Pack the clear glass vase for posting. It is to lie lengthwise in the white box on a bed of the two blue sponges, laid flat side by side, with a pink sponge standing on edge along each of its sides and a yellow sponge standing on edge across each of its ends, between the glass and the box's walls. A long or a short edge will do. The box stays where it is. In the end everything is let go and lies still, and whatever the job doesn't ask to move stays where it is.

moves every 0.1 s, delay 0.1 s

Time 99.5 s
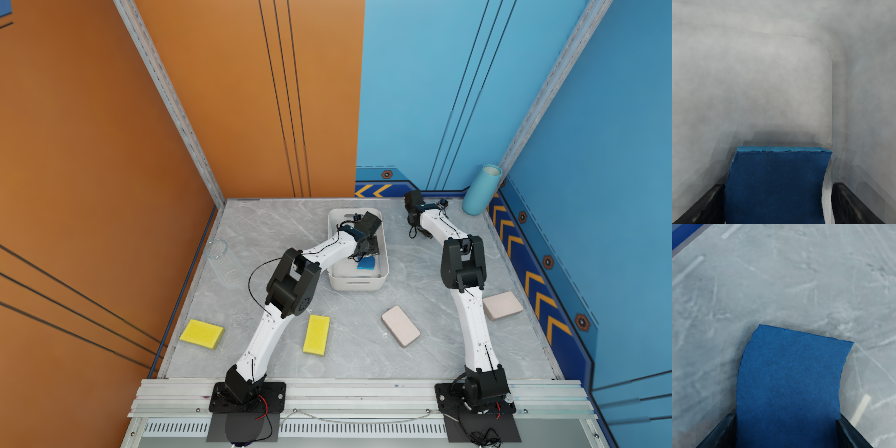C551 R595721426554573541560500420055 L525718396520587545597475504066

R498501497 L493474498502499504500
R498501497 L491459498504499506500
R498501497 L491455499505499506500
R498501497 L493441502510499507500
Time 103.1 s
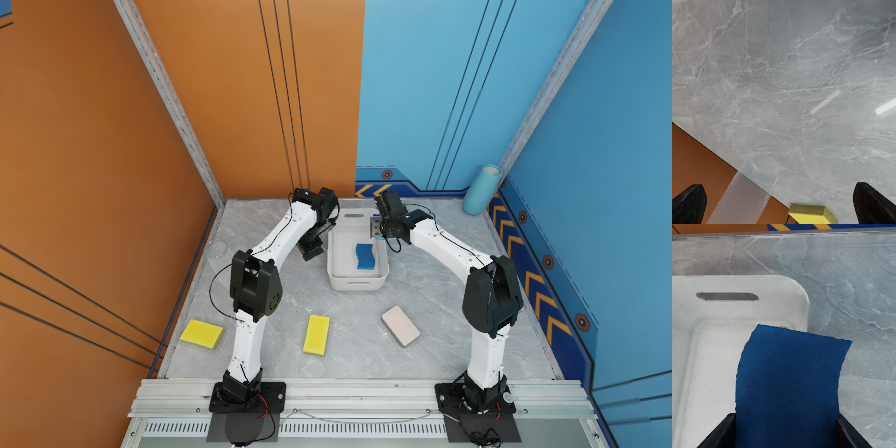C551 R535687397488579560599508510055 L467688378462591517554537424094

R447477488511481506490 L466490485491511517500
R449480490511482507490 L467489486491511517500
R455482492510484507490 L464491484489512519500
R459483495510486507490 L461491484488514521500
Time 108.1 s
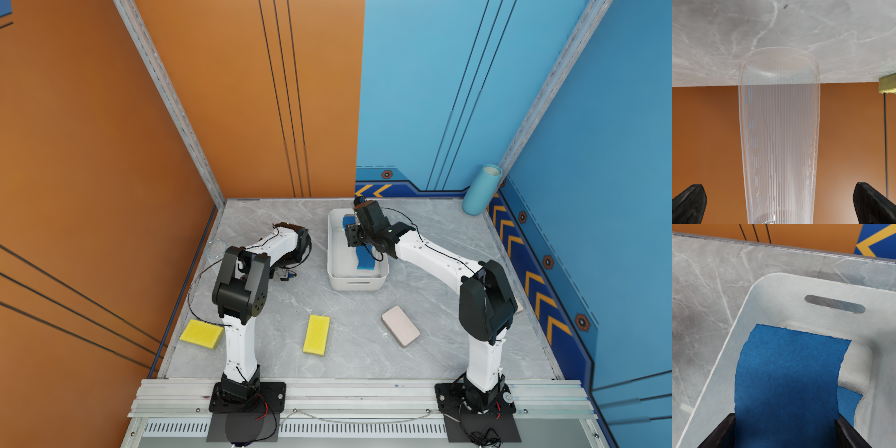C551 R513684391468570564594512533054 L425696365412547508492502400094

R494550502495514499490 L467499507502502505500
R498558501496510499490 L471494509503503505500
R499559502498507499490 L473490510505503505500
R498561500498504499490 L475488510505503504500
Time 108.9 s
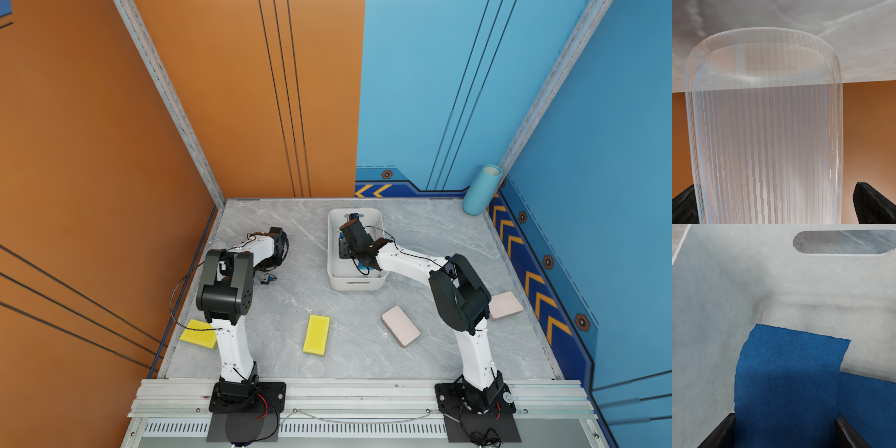C551 R509705393479573565598513518054 L408702366410543506493498400094

R496540498 L495486504504501503500
R498535497 L496486503505501502500
R499531496 L497486502504501502500
R501526495 L497486502504500502500
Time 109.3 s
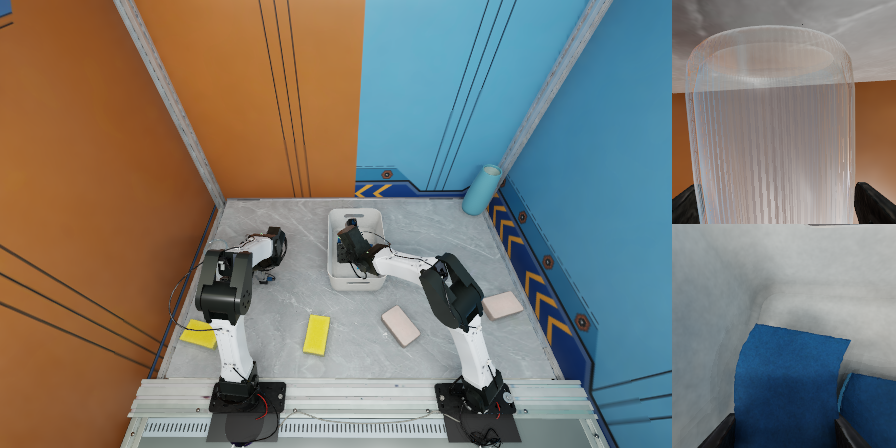C551 R508712393478571566597514518054 L407702367410542507491498400094

R501524495 L497486501504500502500
R502524494 L497488501504500502500
R502525494498501498490 L497492501503500501500
R503525493498501498490 L499497500501500501470
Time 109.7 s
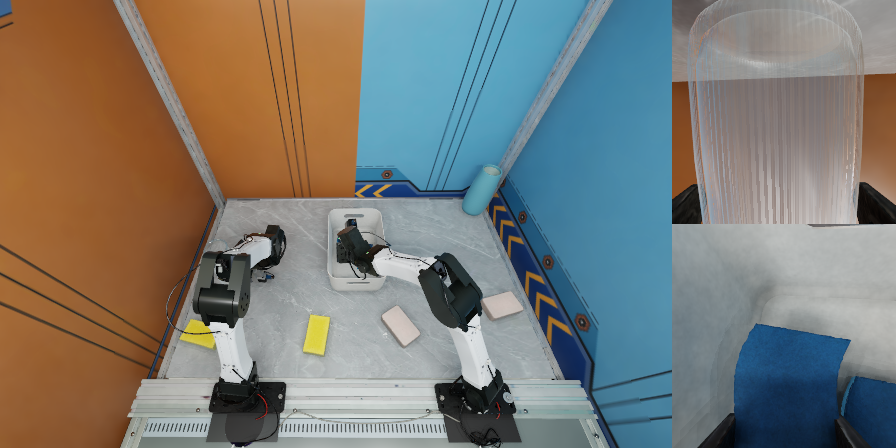C551 R507712394477570567597514518054 L406699367409541509491501400094

R503526493497501497490 L500502500499500500470
R503526493497501497490 L500503499499500500483
R503525493497500497490 L500503500499500500484
R503522493497500497514 L500499500499500500484
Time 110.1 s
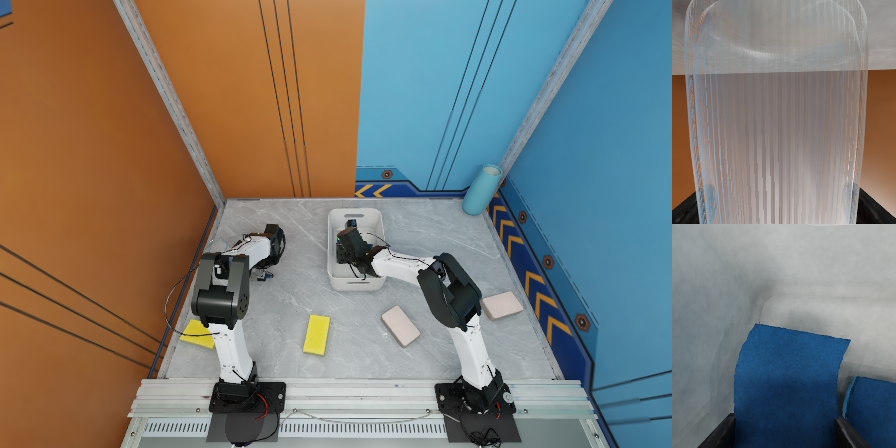C551 R507713394478570568597514517054 L406698367409540509491502400080

R503514495498500498514 L500495500499500500484
R501498499500500500511 L501485500500499499490
R503489500 L501474500501499498490
R505472500 L505464501505496493490
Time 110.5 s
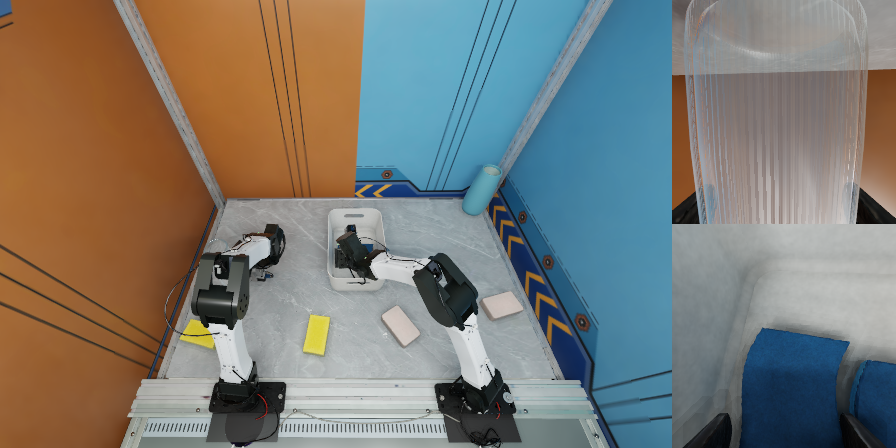C551 R508719392479572566598513517066 L406698367409541508491501400080

R507455500 L509454503511494490490
R508440501 L512450505516492489490
R506426503 L514453503518491489490
R505420504503500503500 L515459499516492489490
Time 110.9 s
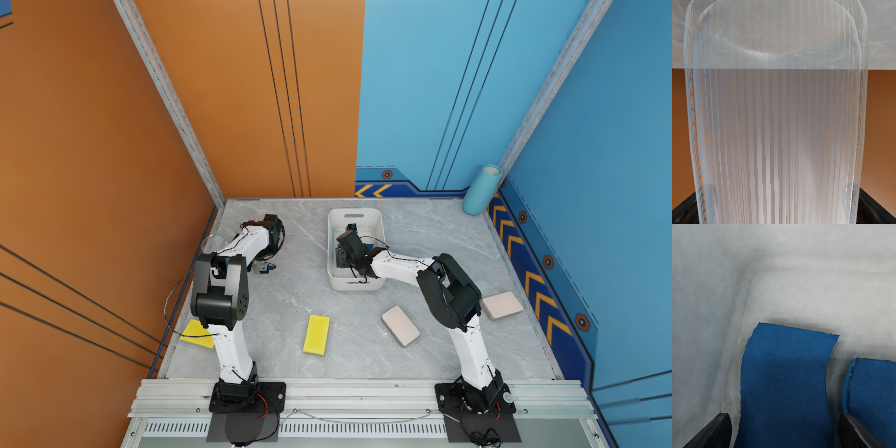C551 R509714391481574564598511517066 L408691368414551506497507400080

R511425500502499502500 L517464498516492488490
R518432494500498500500 L521465500516492487490
R522440491499497498500 L523465502517492488490
R528447484499495498500 L524466503518492488490
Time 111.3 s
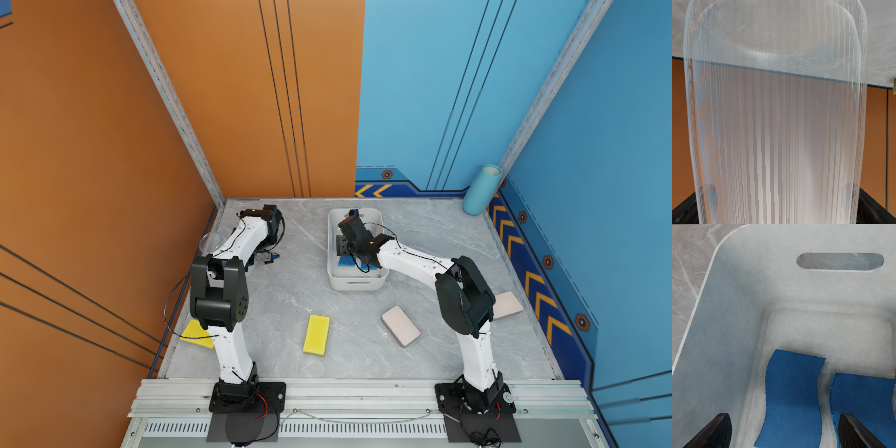C551 R509699391479573566598512517066 L412687368420559504506515401080

R531453478499493498500 L524469502517492488490
R535459471499492498500 L525471502517492488490
R538469467498492498500 L526470503517492487490
R539478465498491497500 L527472504518492487490
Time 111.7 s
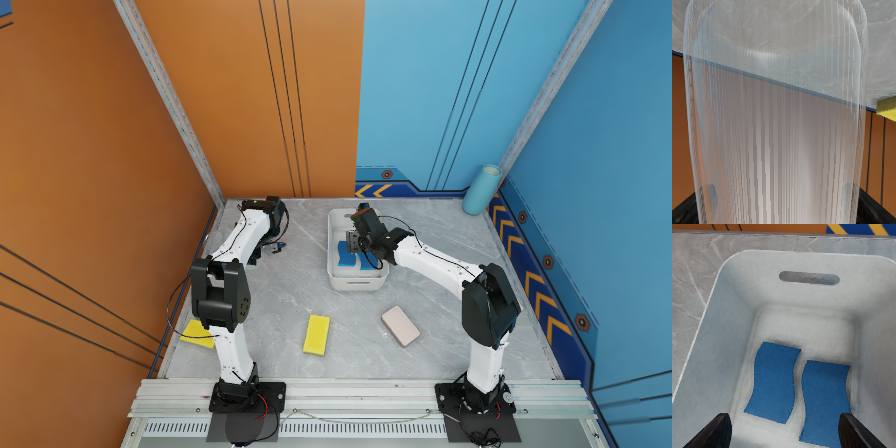C551 R517687387479573565598510520066 L418682370427568506516525405080

R538483465497491497500 L528473504517491487490
R527485474498492498500 L521477502514493490490
R526485475499492499500 L522477503514493490490
R528488472499492500500 L523480504514492489490
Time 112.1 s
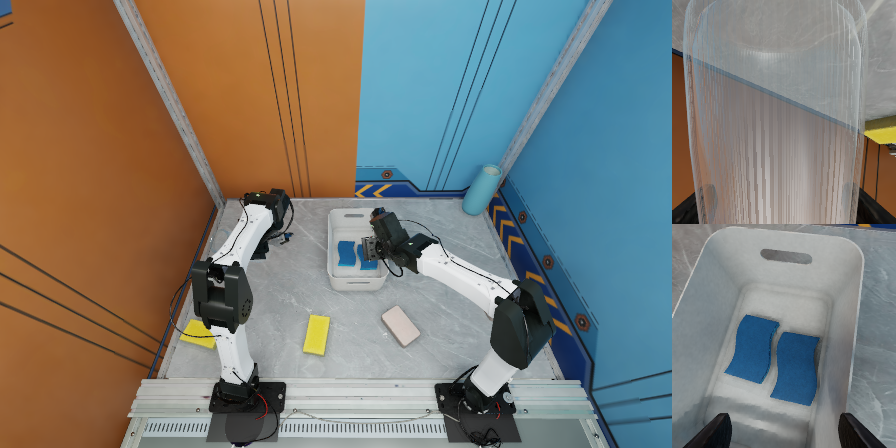C551 R529683377479575563597507525066 L426678371436576510527534410080

R535490466498491499500 L527478506516491488490
R526486475499493500500 L523479507515493490490
R525485475499492500500 L525482507514493489490
R526490471498491500500 L526484506514492488490
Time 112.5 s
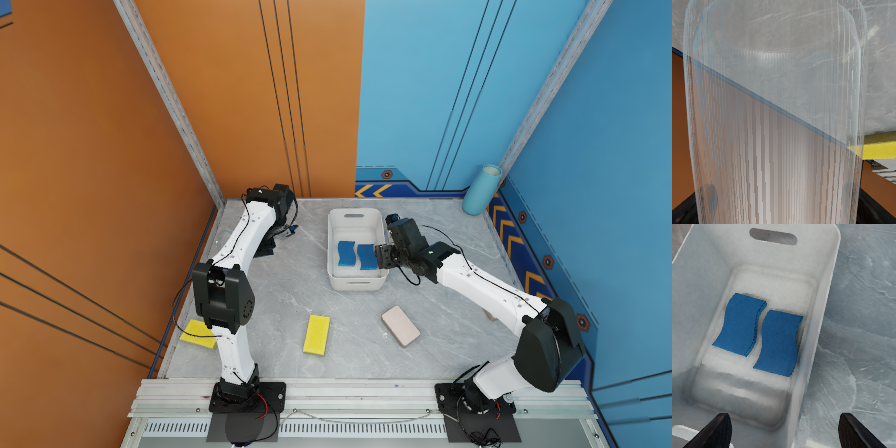C551 R538681370477576561596506529066 L432676372442580513536539415080

R535496464497491499500 L530482508516491486490
R526494472498493499500 L525484509514493489490
R520492475498492500500 L532483510515491486490
R516494477498492500500 L538482512517489484490
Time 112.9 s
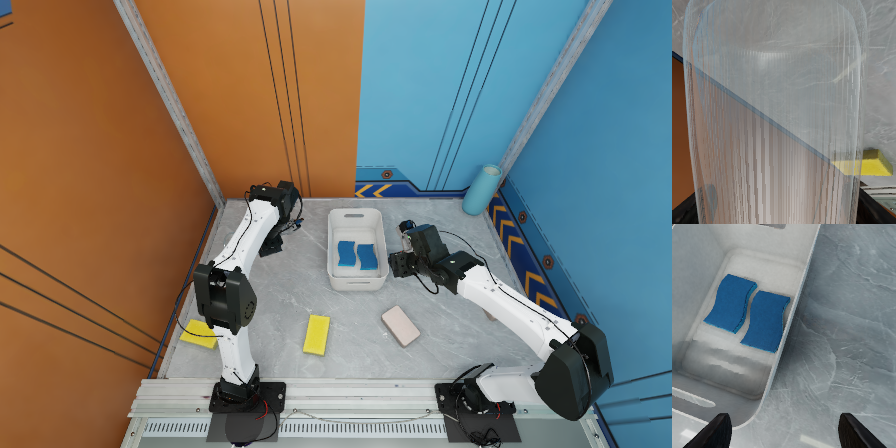C551 R547680362476576560594505532066 L439674372449585516545542421080

R515498480497493500500 L547481514519486480490
R510497484498495500500 L553483516520485478490
R503495490499495501500 L554485516519483476490
R501497491498496501500 L554485516519482476490
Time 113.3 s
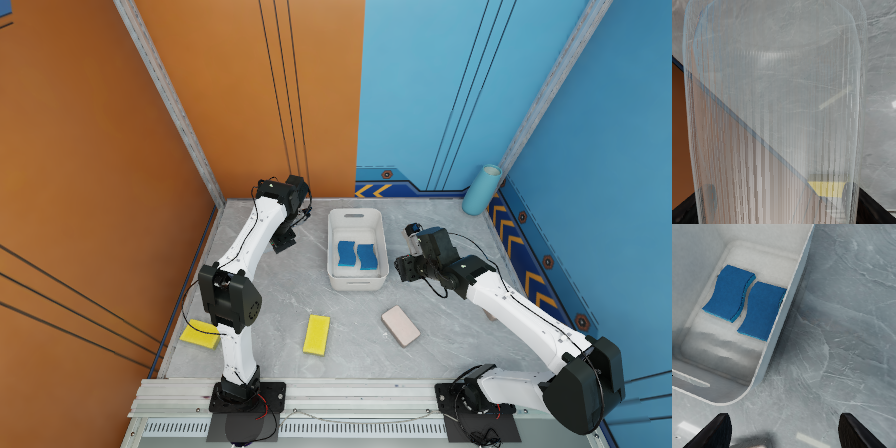C551 R550680359475577558593504535066 L450671374460589522559544432080

R501497492498497501500 L540486513515486481490
R502496492499497501500 L541485513515486481490
R502496494 L544484515516485479490
R501496496 L538484515515487482490
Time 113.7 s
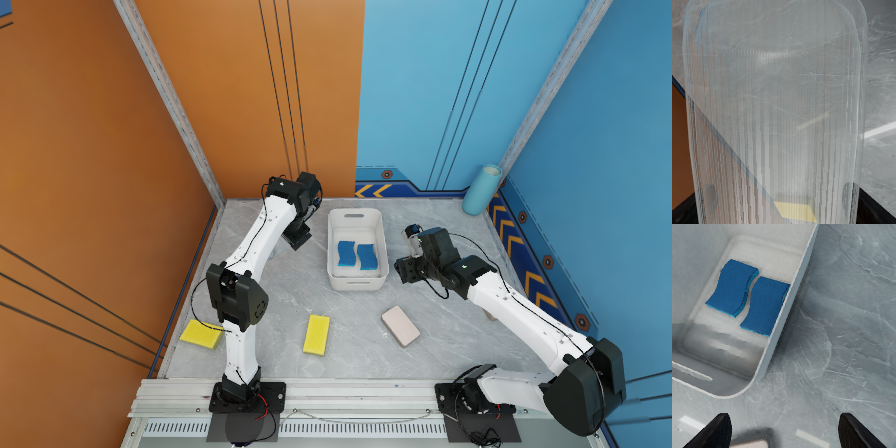C551 R550680358473578557593505537066 L461670376470592526573540445080

R500499498 L545484517515487480490
R500502499 L549483519516486478490
L542483519515488481490
L547484519515487479490
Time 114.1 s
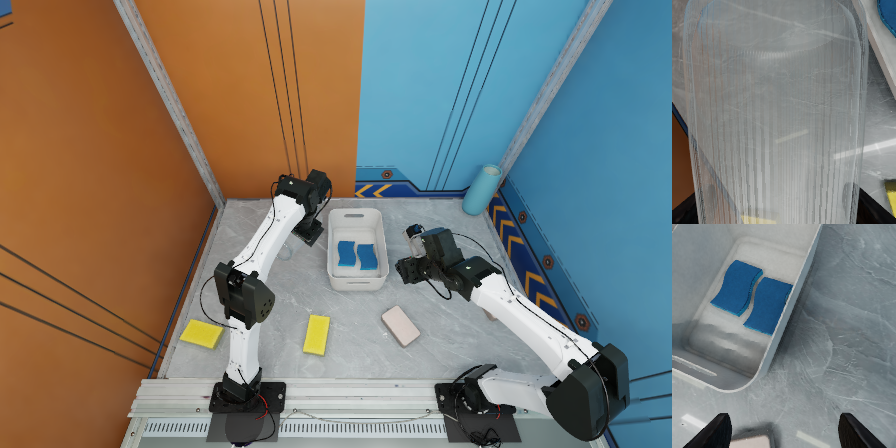C551 R551679357472577557592506539066 L471669378477593530584534457080

L550483520516486477490
L544483520515487479490
L549484521516487478490
L553484523517486476490
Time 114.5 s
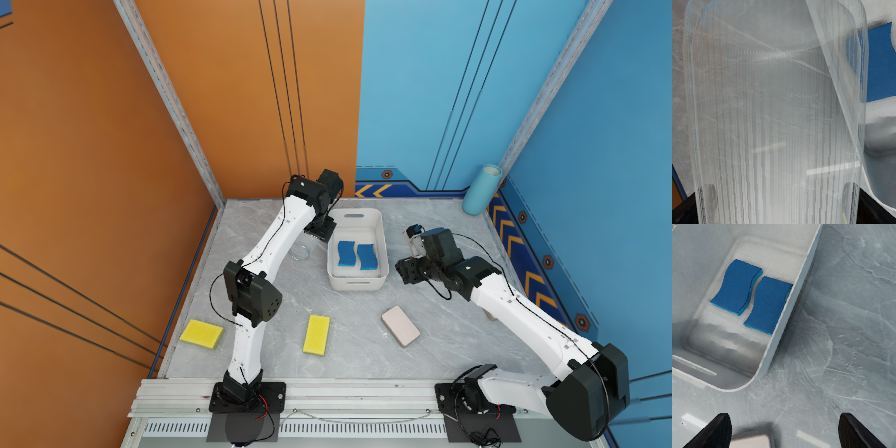C551 R551679357472578556592506539066 L480670380484593533591527468080

L548483523517488478490
L553484524518487476490
L554485525518487475490
L549485524517488477490
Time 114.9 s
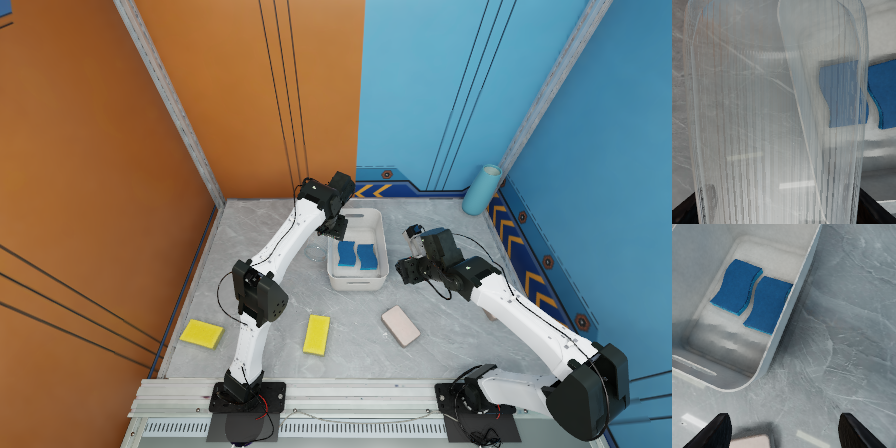C551 R551679357472578556592506539066 L489671382490592538596518481080

L548490524516490478490
L543493522514491480490
L540493521514492482490
L538489521514493483490
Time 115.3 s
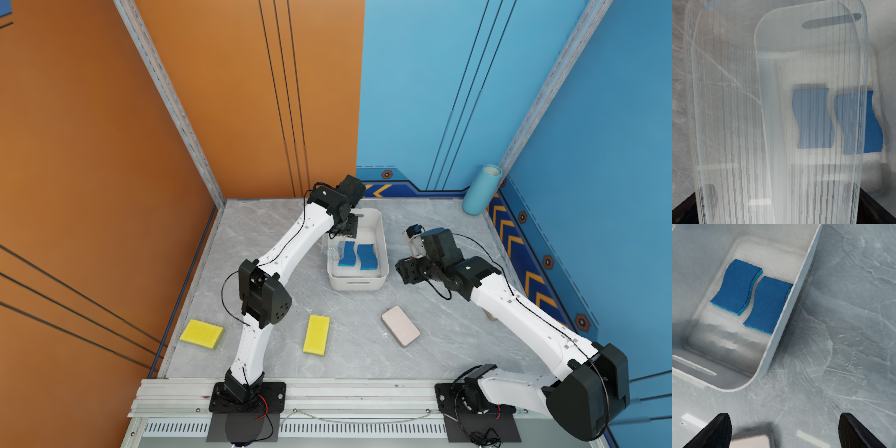C551 R551679357472578556592506539066 L499673385497590544600507494080

L535486520514494484490
L530483520514496485490
L527483519513496487490
L525482518513497488490
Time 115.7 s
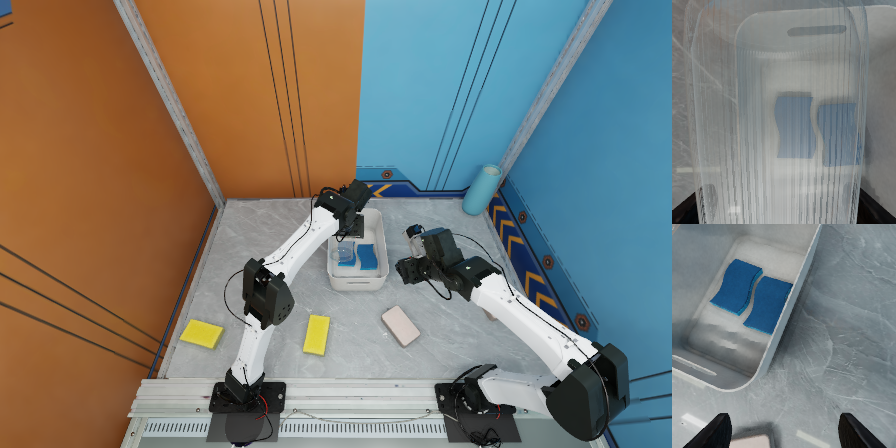C551 R551679357472578556592506539066 L504676386500588547600501499080

L526480518513497487490
L527481518514497488490
L526481517513498488490
L524479517513498489490
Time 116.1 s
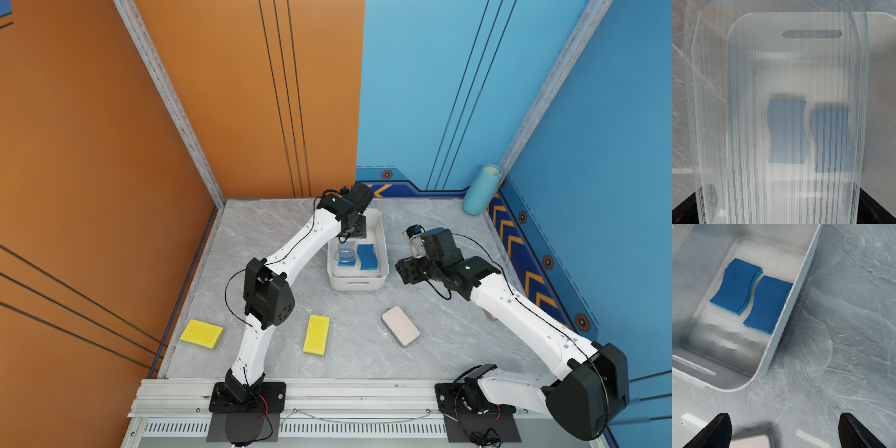C551 R551679357472578556592506539066 L506678387501588548600497502080

L521478517512499490490
L519477516512499491490
L518477516512500491490
L518477516512500491490
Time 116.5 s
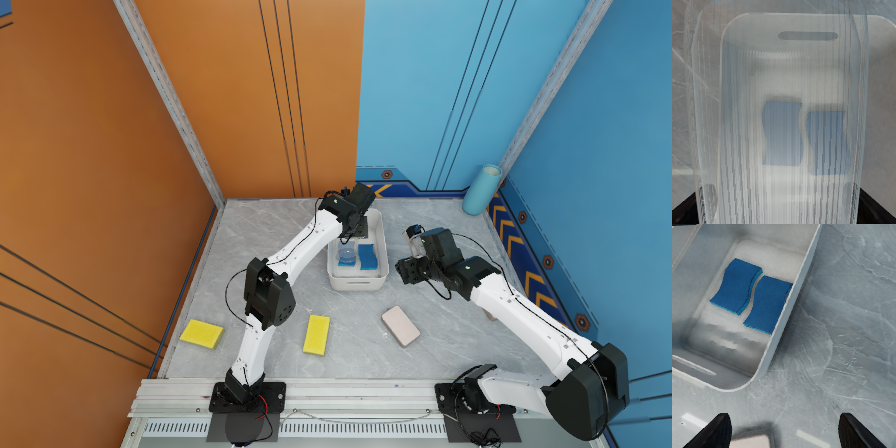C551 R551679357472578556592506539066 L507678387502587549600496503080

L518477515512500491490
L517478514511500492490
L514480512509500493490
L509482510507500495490
